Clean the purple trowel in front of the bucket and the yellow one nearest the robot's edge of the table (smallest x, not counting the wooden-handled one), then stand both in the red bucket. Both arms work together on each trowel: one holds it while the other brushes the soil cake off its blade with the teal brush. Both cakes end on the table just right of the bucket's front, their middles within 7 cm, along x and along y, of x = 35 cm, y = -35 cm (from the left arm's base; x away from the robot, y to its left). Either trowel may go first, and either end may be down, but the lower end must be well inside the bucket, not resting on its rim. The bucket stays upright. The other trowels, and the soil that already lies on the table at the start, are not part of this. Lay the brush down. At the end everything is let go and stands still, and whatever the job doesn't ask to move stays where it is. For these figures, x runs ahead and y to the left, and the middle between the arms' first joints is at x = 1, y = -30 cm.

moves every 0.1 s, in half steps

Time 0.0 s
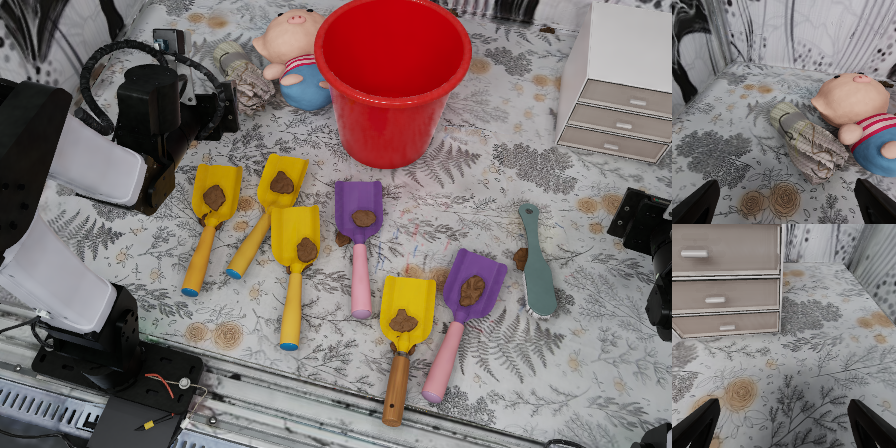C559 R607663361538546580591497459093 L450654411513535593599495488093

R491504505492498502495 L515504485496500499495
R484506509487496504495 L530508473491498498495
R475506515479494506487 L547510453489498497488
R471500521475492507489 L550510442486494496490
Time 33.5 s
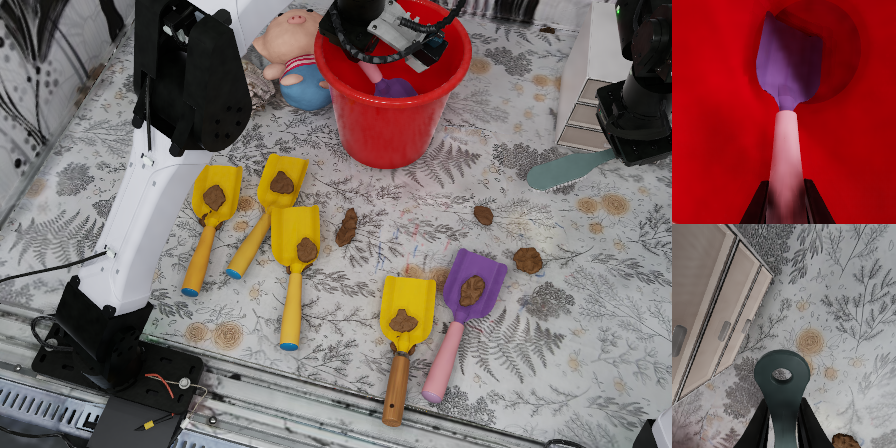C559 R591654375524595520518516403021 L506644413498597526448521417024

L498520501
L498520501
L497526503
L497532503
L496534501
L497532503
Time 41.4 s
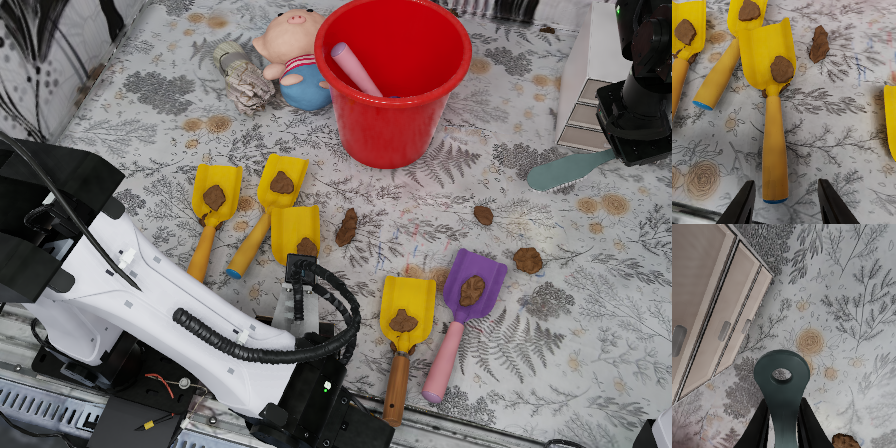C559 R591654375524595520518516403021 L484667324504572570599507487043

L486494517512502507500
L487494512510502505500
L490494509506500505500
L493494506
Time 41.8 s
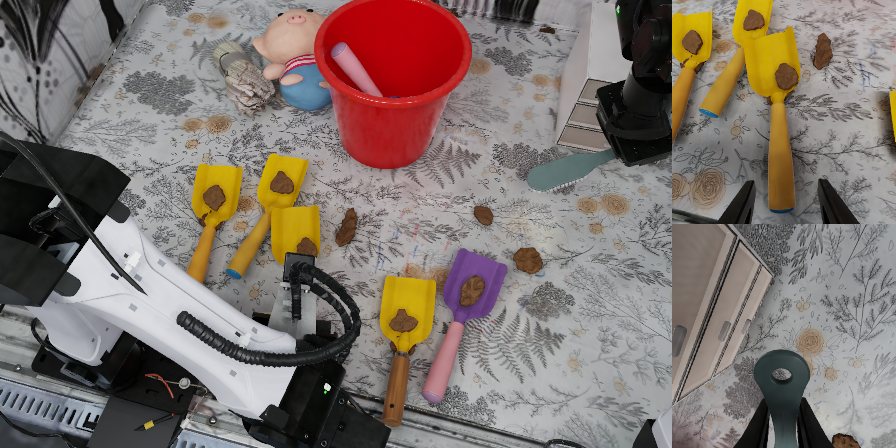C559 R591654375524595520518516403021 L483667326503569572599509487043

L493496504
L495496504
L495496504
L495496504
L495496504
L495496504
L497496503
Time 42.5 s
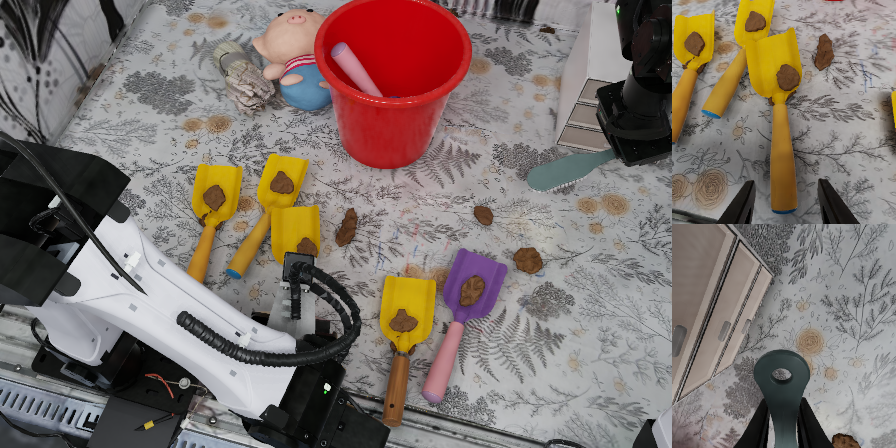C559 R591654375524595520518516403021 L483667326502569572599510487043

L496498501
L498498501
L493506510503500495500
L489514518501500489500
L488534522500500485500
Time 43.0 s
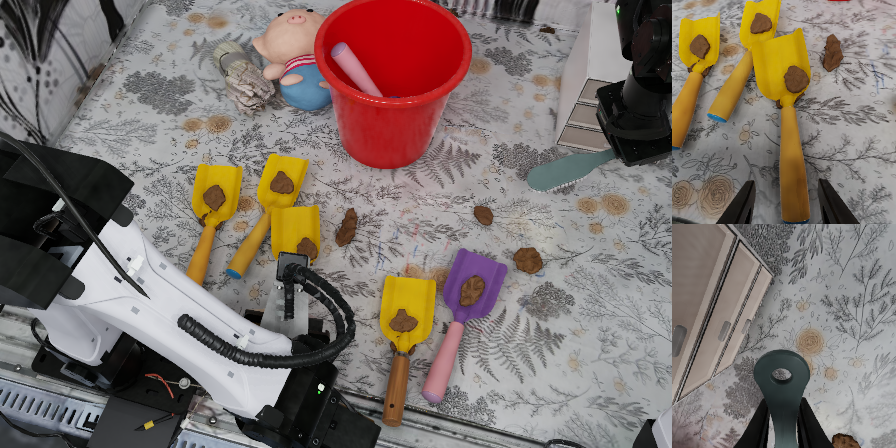C559 R591654375524595520518516403021 L480669328502567574598512487043

L499544519498500478500
L514544513496500478500
L523542506495500483500
L525532499496500487500
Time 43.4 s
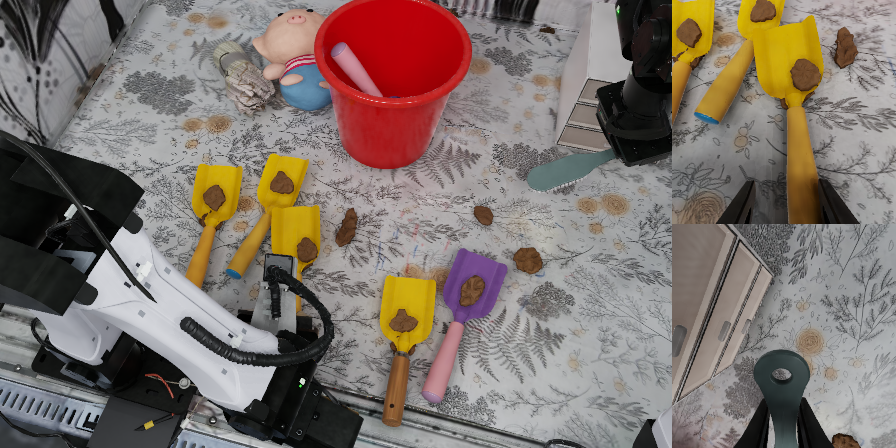C559 R591654375524595520518516403021 L479675330506567574599505488043

L518530499496500493500
L512520499496500495500
L510514499
L508510500497502497460
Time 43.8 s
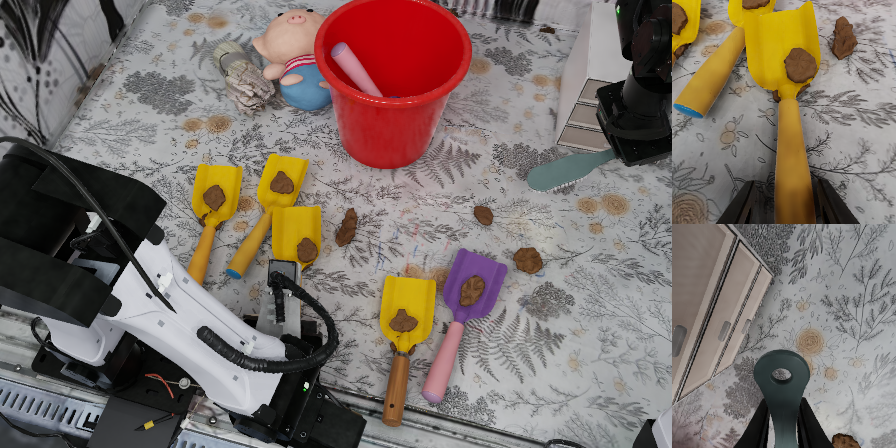C559 R591654375524595520518516403021 L480678330507568573599503488034

L506506500498502499460
L504504501498500499476
L504504501498500499476
L504504501498500499476
L508492498
L511478495
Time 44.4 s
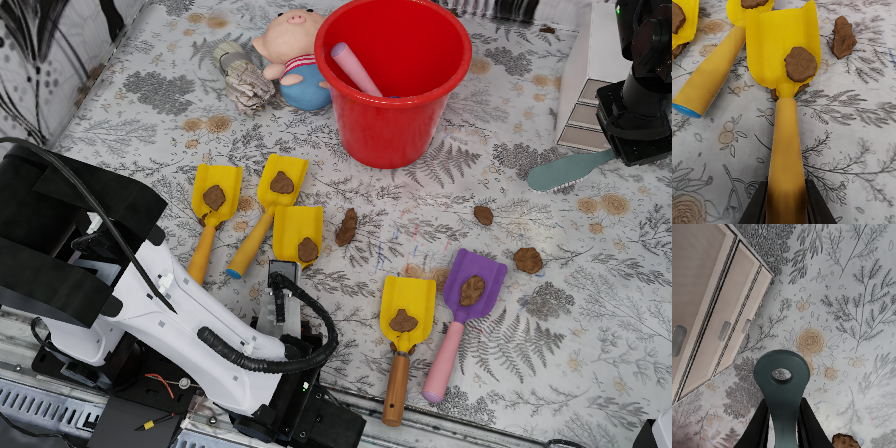C559 R591654375524595520518516403021 L480678330507567573599503487025

L510464493492506502490
L510450491487510506490
L516442497481522514490
L520442505478530523490
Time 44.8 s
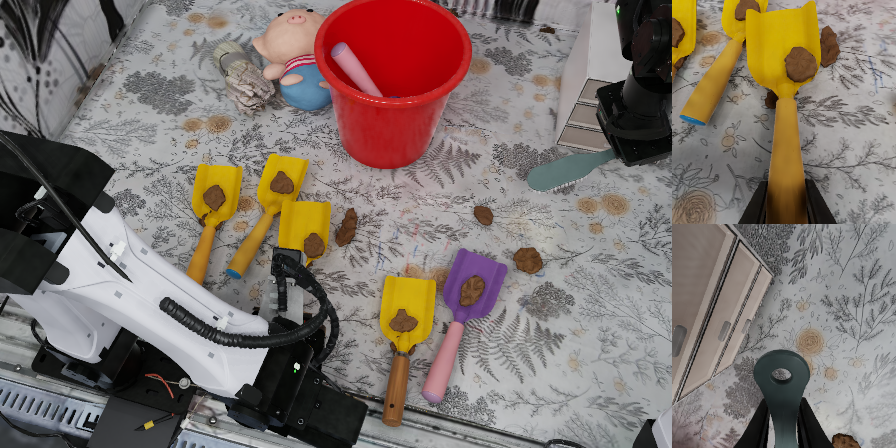C559 R591654375524595520518516403021 L482671330510571570598504482025

L527448513477538529490
L535452515476544532490
L544456514473550531490
L550456515471552529490
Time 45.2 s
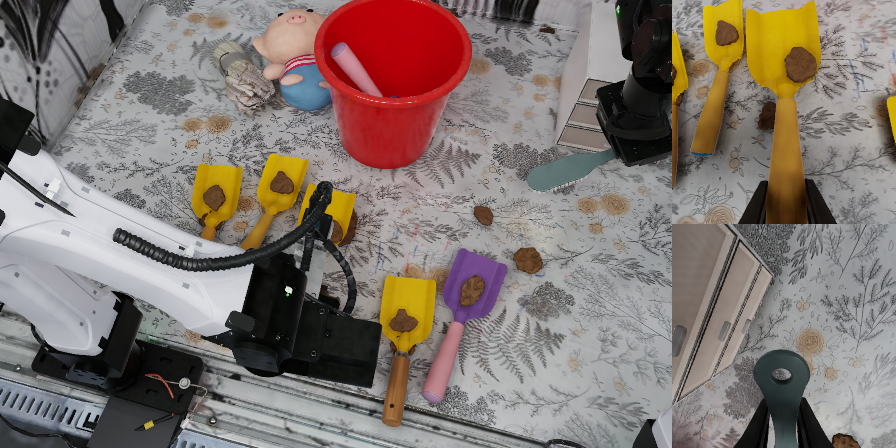C559 R591654375524595520518516403021 L486665335508580560593515467025

L554458516470556525490
L556458515469558522490
L557460517468560518490
L559460516469560515490
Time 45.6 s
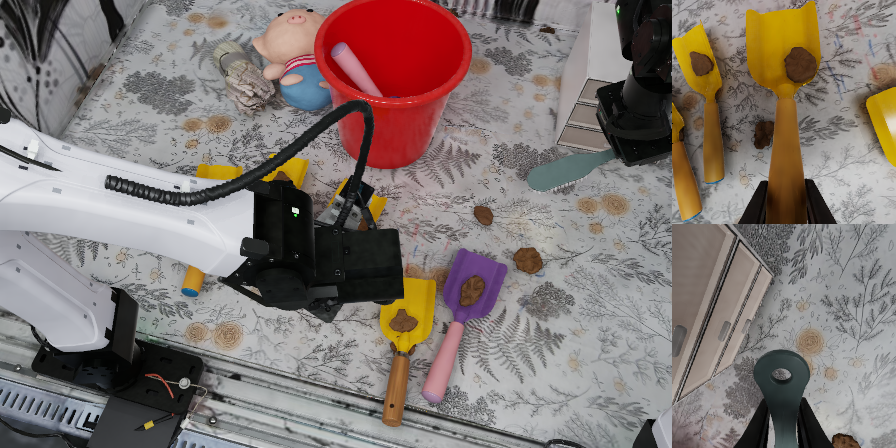C559 R591654375524595520518516403021 L491660340507588546582521446025

R482494501496498501490 L562460520470562513490
R463490500494496502490 L560464520472562512490
R439480499492492502490 L553472518476558509490
R417476501490490503490 L550474515479554506490
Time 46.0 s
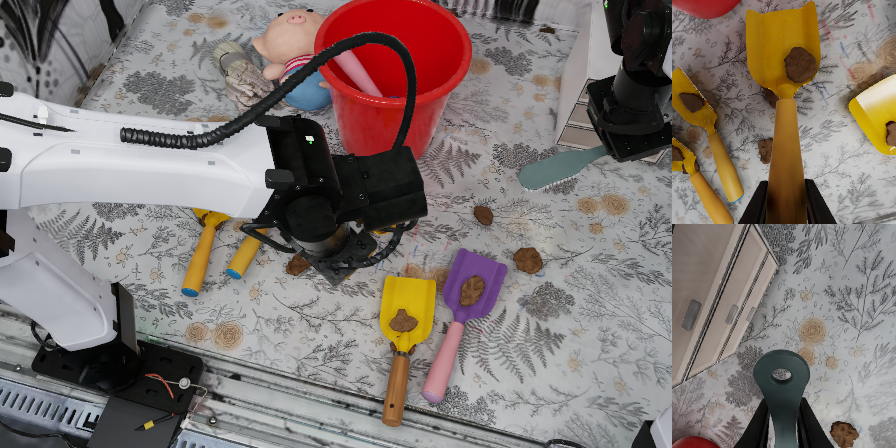C559 R586651375522595520522516404021 L496656345507594533565521427025

R412480496486490502490 L548472513480550504490
R414486490484492503490 L548472515482548501490
R418492484482492501490 L549470517483544499490
R417490480482494501490 L547472518484544496490
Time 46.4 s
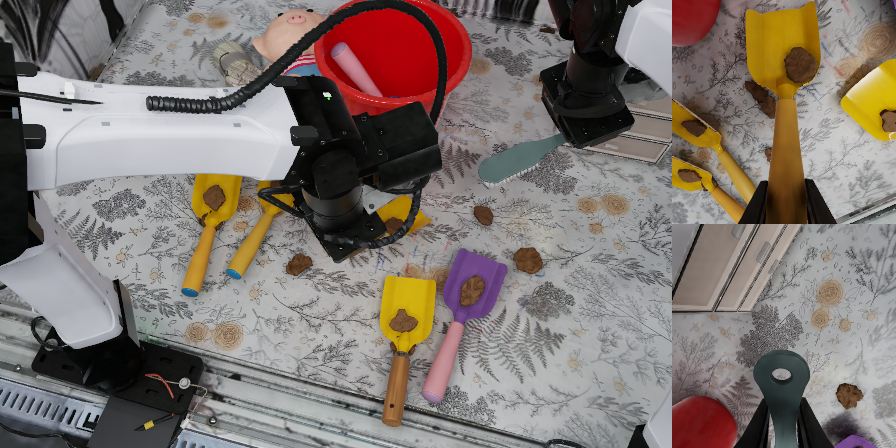C559 R571646376520596519529513405021 L499654348505597524548518414025

R417488480482492501490 L544474514486538496490
R415488479484492501490 L539476512490532493490
R418492476482492501490 L538478510491528490490
R446500478484498501490 L533480507493520490490
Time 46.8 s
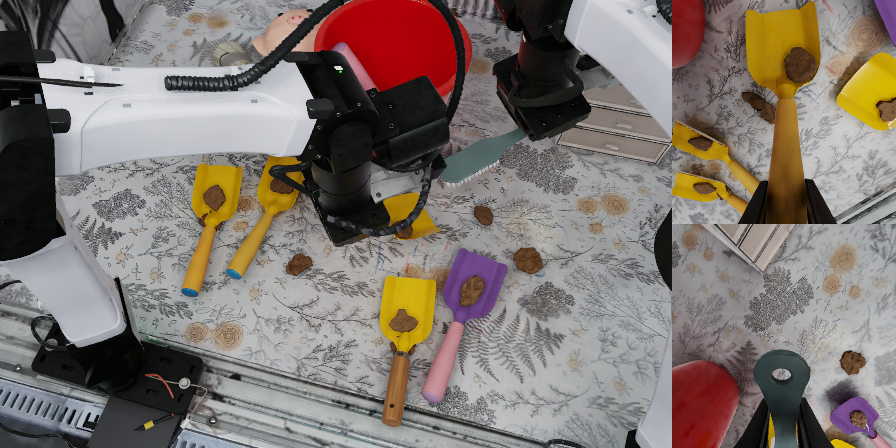C559 R558642376518597518535510407021 L500653350504598519537516408025

R454504476484498501490 L533480505494514487490
R457506473484498501490 L532482503496510487490
R453504474486498502490 L532482503497506484490
R452504476486496502490 L535482505499504484490
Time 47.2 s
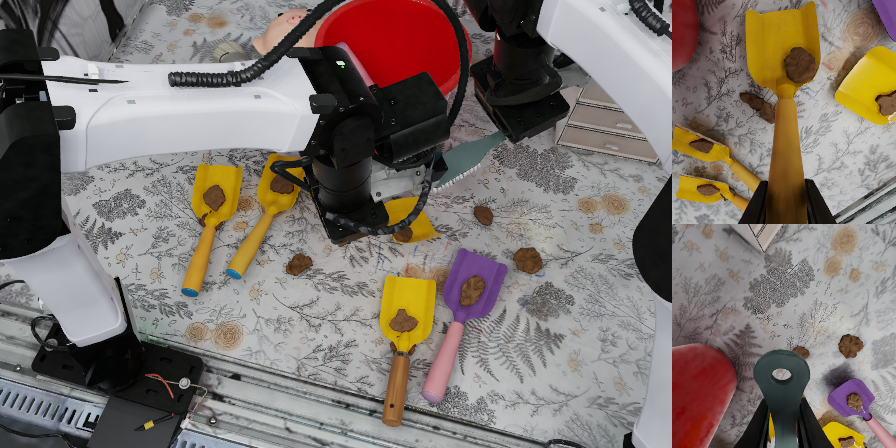C559 R551641373518597515538507408021 L500653350503599517532515407025

R465508481488498501490 L535480505499504484490
R475516484488500501490 L535480505499504484490
R481522485488502501490 L535482505499504484490
R481524485488502501490 L535482505499504484490
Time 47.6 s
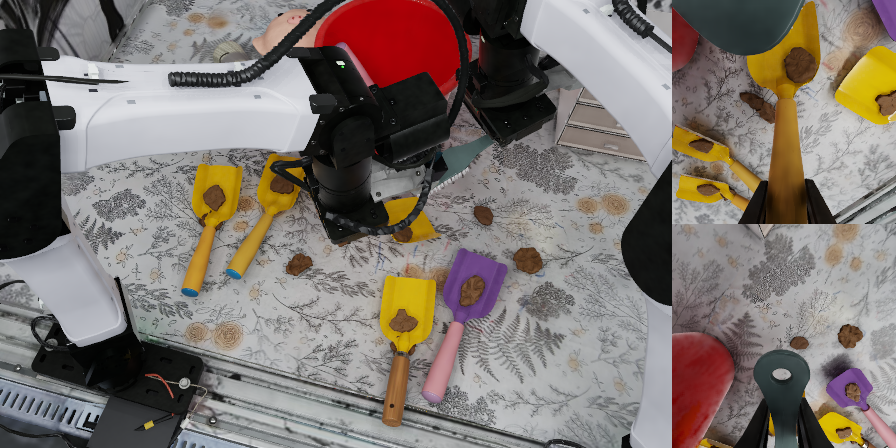C559 R548640372518597514540505408021 L500653350503599517532515407025

R477526486490500501490 L535480505499504484490
R481526485490500501490 L535482505499504484490
R484530488490500501490 L535480505499504484490
R488536489490502501490 L535480505499504484490
